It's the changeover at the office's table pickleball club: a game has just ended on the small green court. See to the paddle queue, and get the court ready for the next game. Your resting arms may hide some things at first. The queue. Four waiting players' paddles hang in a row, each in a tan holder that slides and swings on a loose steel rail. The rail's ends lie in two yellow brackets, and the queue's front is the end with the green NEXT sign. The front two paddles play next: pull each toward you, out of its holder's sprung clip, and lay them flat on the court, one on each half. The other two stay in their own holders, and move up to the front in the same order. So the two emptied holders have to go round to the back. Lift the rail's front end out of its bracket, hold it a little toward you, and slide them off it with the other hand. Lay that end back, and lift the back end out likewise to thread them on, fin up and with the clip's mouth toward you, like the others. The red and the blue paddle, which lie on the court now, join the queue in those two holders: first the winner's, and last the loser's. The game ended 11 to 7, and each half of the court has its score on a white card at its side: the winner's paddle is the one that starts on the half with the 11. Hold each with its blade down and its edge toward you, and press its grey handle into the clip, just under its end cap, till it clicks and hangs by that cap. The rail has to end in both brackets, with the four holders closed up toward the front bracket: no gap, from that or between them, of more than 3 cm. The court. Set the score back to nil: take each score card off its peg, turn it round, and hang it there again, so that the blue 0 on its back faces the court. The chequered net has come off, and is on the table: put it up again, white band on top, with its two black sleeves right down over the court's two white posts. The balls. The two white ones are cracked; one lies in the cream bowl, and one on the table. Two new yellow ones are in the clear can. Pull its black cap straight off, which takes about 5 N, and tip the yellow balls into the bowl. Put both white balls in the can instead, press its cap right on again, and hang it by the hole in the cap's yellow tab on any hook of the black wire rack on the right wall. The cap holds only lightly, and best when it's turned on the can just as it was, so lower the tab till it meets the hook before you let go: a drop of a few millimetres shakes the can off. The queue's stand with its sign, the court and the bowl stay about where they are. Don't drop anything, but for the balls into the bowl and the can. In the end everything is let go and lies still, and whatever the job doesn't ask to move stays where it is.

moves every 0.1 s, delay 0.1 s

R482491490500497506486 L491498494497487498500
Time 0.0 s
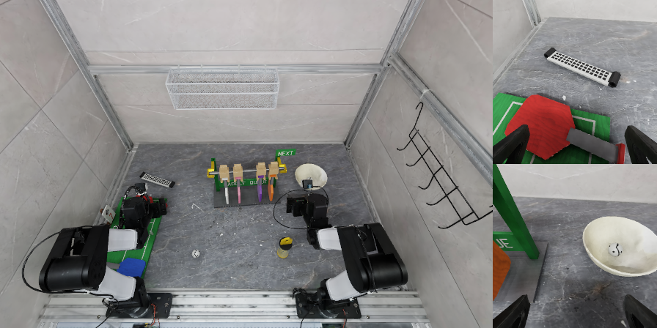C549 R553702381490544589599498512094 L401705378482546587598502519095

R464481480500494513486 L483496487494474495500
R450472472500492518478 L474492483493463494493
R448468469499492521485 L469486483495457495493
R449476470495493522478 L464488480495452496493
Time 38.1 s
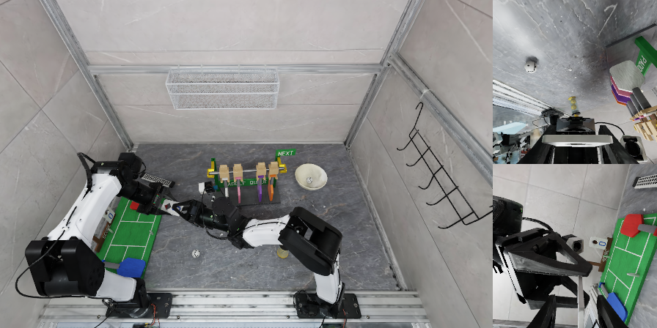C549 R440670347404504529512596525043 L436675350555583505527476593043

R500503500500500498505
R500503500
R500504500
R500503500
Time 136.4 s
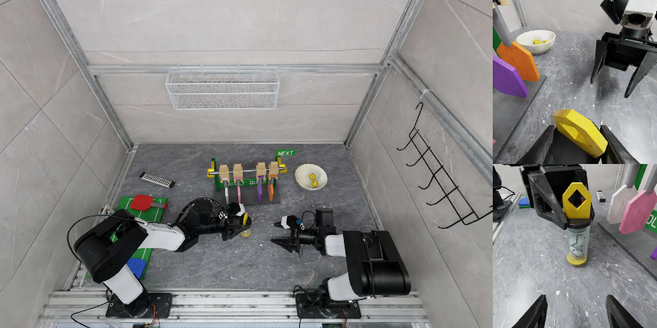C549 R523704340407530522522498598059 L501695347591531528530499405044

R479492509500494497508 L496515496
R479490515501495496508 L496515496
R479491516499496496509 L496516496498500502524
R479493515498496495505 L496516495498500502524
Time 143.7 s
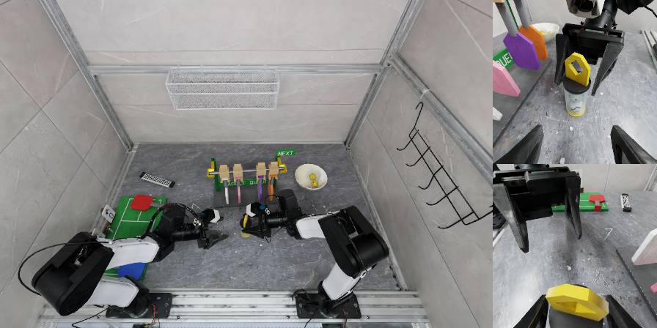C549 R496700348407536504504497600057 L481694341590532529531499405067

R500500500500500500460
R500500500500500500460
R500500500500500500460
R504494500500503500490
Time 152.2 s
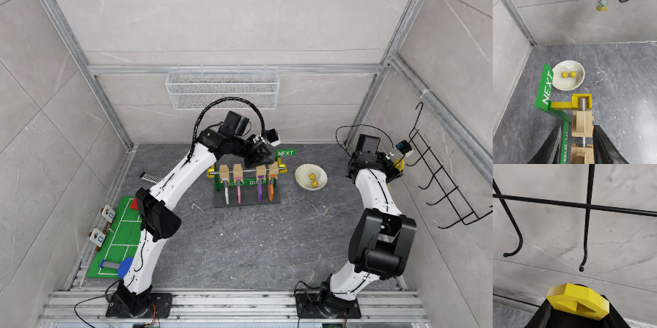C549 R631658378590538521524497403044 L523651386581555517512513402032

R503500500
R507499500
R507499501
R509499501
R511500501
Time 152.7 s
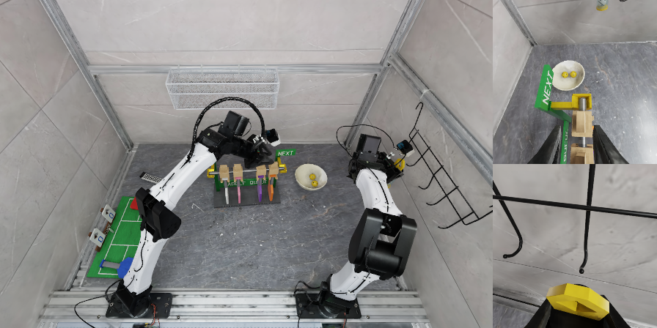C549 R631658378590538522525497403044 L523651386581555517512513402032

R510501502
R511501503
R511501504
R511502504
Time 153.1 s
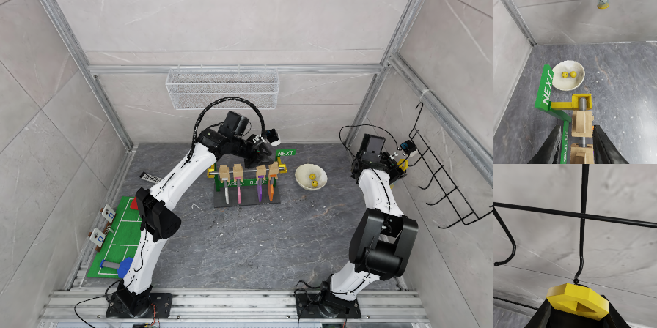C549 R633657378590539521524497403044 L523651386581555517512513402032

R512504505
R512506505
R511506506
R511509506
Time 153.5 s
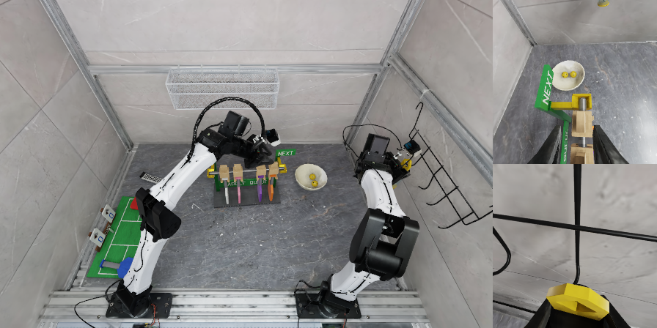C549 R636657377590538522524498403044 L523651386581555517512513402032

R512511506
R512511505
R512513504
R512514503
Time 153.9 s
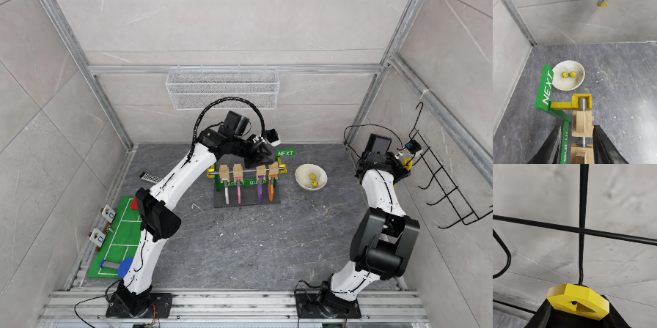C549 R637657378589539523526498403044 L523651386581555517512513402032

R512515502
R512517501
R511519500498502499490
R510520499498502499490
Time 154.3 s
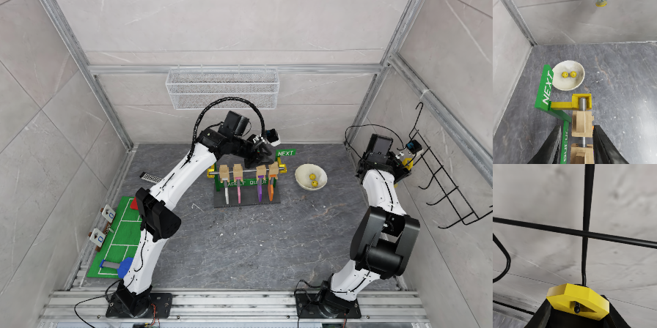C549 R638658379589538524526499404044 L523651386581555517512513402032

R508521500498502499490
R506522500498502499490
R505523501497502500490
R505524500497502500490
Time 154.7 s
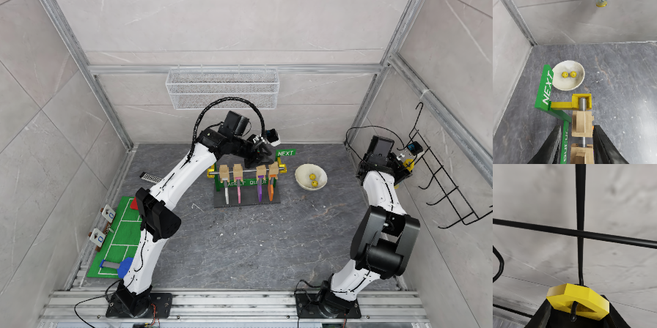C549 R639658379590537524526500403044 L523651386581555517512513402032

R505525500497502500490
R504525500497502500490
R504523500497502500490
R505521500497502500490
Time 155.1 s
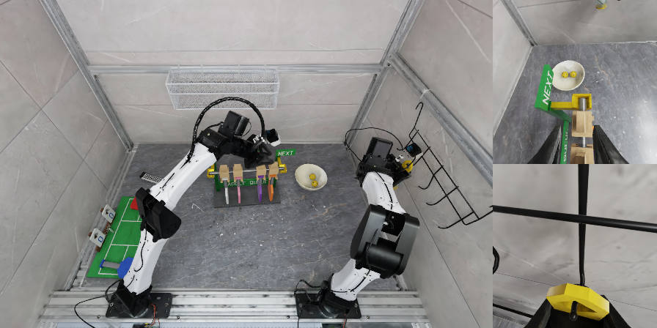C549 R639660379590538524526500403044 L523651386581555517512513402032

R504519499497502500490
R504519499497502500490
R504519499497502500490
R504519499497502500490
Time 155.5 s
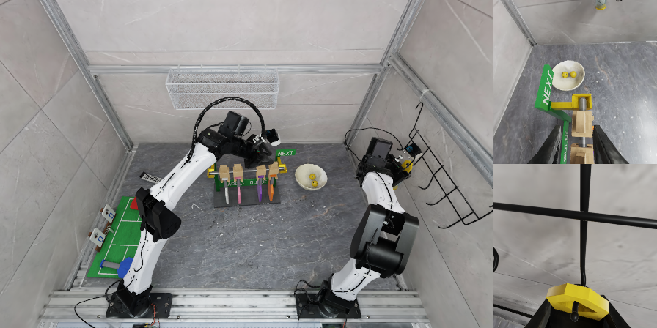C549 R639661379590538524526500403044 L523651386581555517512513402032

R504517499497502500490
R501513500
R499511500497499501490
R498510500497498502490
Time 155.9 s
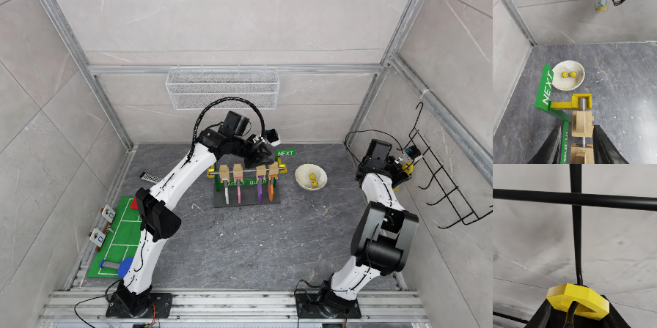C549 R641663379591536521523500403044 L523651386581555517512513402032

R500500500500500500490
hold
hold
hold
R500500500500500500522
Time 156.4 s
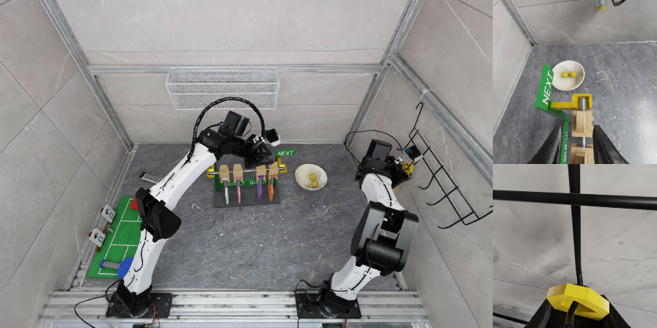C549 R641663379591535522523501403044 L523651386581555517512513402032

R500500500500500500522
R500500500500500500521
hold
R500498499
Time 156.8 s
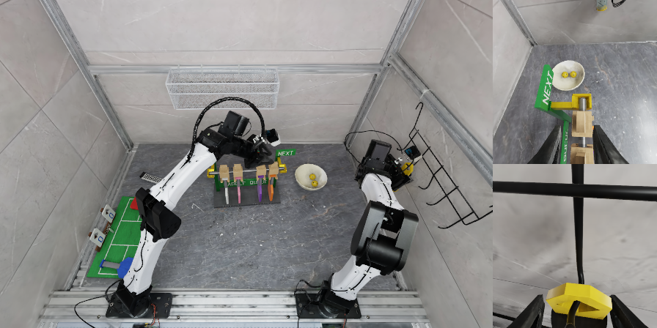C549 R641663379591535521523500403065 L523651386581555517512513402032

R500498499
R500498499
R492498498
R484498496
R468497492
R454492488
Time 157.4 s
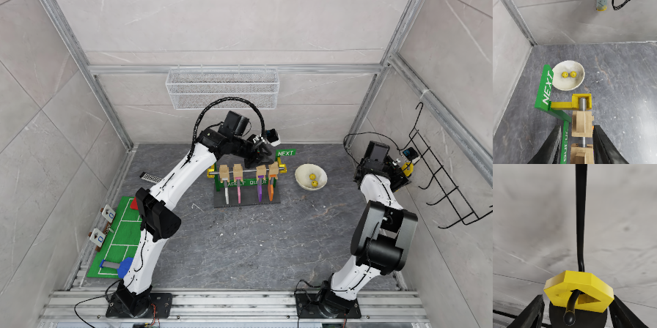C549 R639666379590537521524498403065 L523651386581555517512513402032

R442488485504498499500
R438489482505496499500
R436497484505488499494
R436504488505481500494
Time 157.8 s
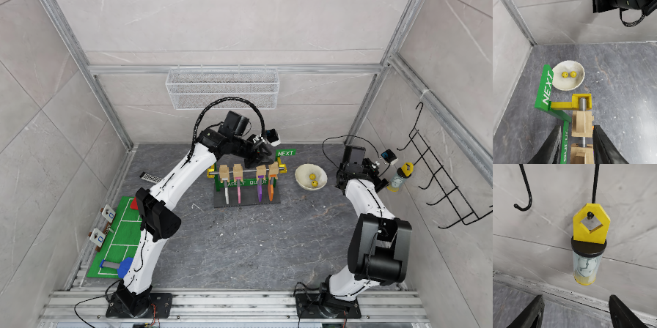C549 R619666377588537529533498405065 L523651386581555517512513402032

R437508492506476500491
R436504500508473500495
R433503506509470500492
R431502509509468500495
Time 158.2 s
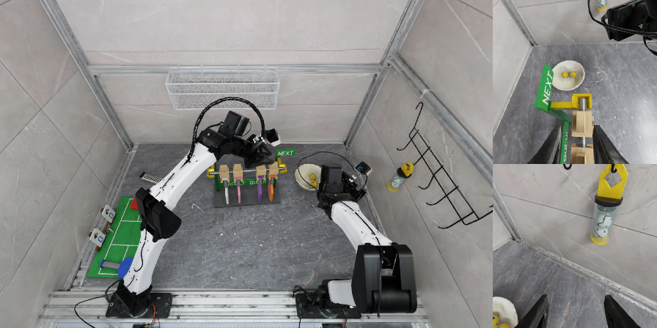C549 R598672372578537551555498417055 L523651386581555517512513402032

R430503509509468499492
R429502509510467499495
R428501508511467499492
R428499508512468499495
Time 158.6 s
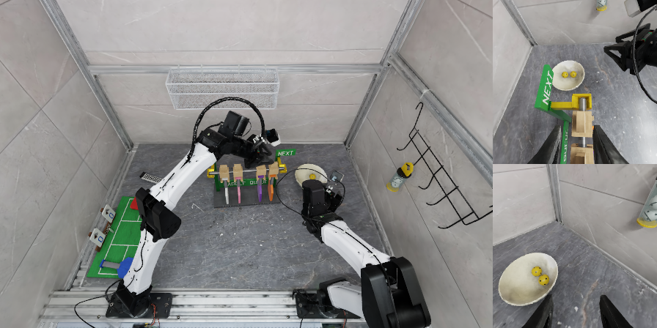C549 R576679372556535575580499440046 L523651386581555517512513402032

R427496508514468499492
R426495508515468500494
R425497507515468500492
R423496507515467500495
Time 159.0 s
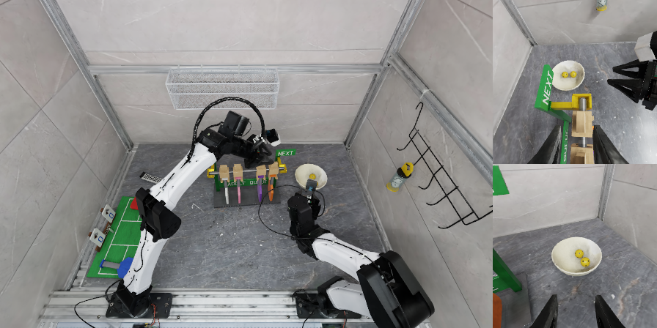C549 R554685372529530591595498470037 L523651386581555517512513402032

R422493506517467500493
R422490505518467501495
R444483504517476503500
R466475504515485505500
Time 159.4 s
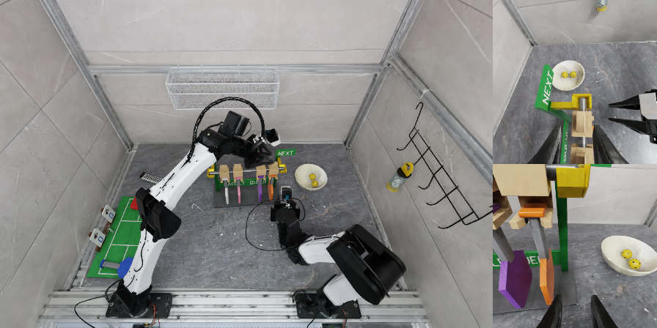C549 R532692372500524597600493502029 L523651386581555517512513402032

R484470503513493507500
R490476502509496506500
R492483501506497504500
R492486501505497504500
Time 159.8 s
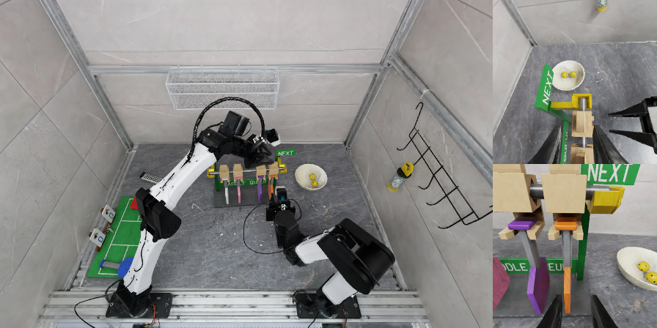C549 R528689373493517598600495508029 L523651386581555517512513402032

R493488501504497503500
R495490501503498503500
R497493501
R499495501
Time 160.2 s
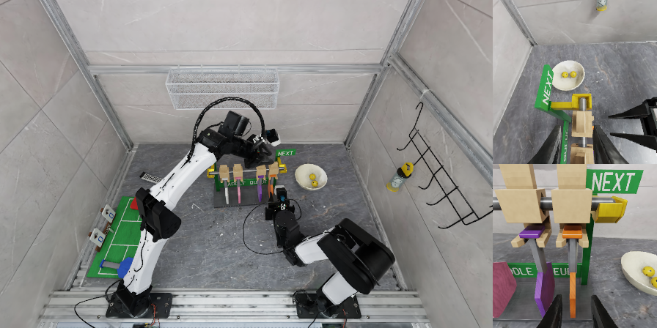C549 R526687373490514599599497511029 L523651386581555517512513402032

R499496501
R500497501
R500498501
R500498501
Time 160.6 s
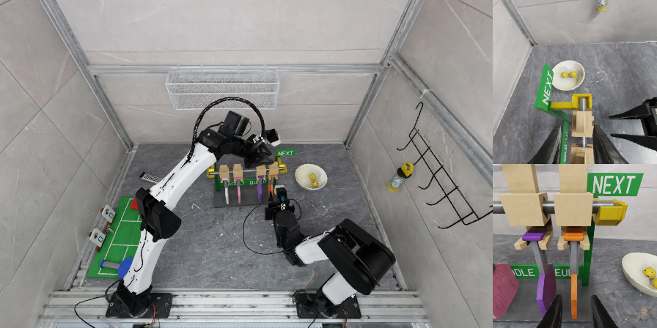C549 R526686373489513599599497511029 L523651386581555517512513402032

hold
hold
hold
hold
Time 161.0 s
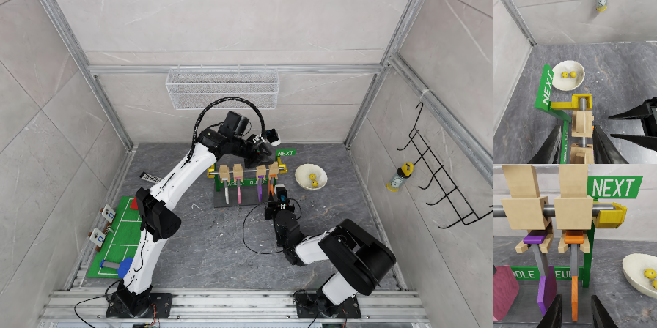C549 R526685373489513599599498511029 L523651386582555517512513402032

hold
R500501503 L502502500498501498500
R500502506 L503504500496501497500
R500502507 L505506500495502497500
R499506508 L505509501494502497500
R500509509 L505511502493502496500
R501509509 L504508502494501496500
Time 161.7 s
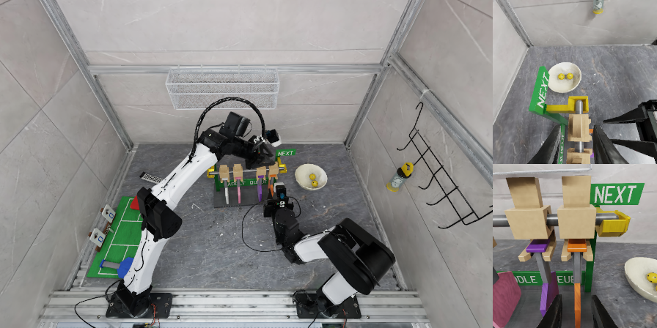C549 R525684375489511599599499511029 L524653385583554513510509401032

R501508509 L504506502495501496500
R501507510 L504508502495501497500
R501508509 L504508502495501497500
R501508510 L503512503495500498500
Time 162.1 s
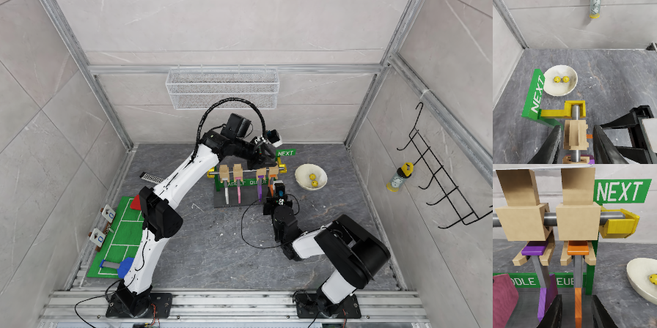C549 R524684377489512599599499511029 L526653385585552511509505401032

R502507510 L503514503496500499500
R502507509 L502513503496500500500
R501507509 L503511503497500500500
R501508509 L503511503497500499500
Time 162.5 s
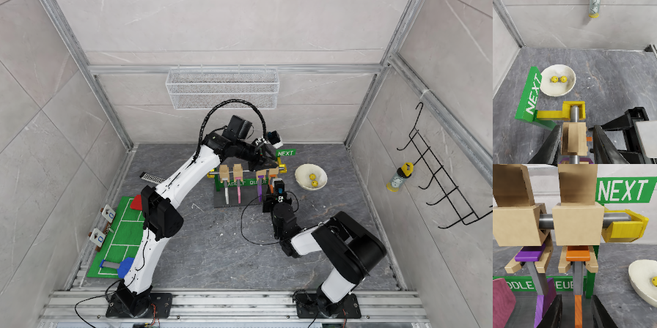C549 R524685380489512599599499511029 L527656385585551509509502400032

R501508509 L503509503497500499500
R502508510 L501506502
R502507510 L500505502
R502507510 L500506502
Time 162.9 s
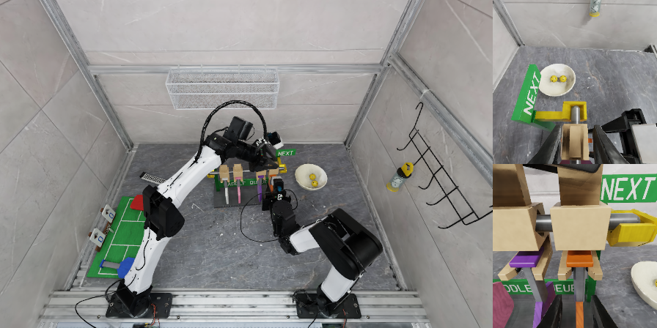C549 R523685383489512599599499511029 L527658385585551508509500400032

R502507509 L499506502
R501508510 L499506502
R502509509 L500507501
R502509510 L500506501
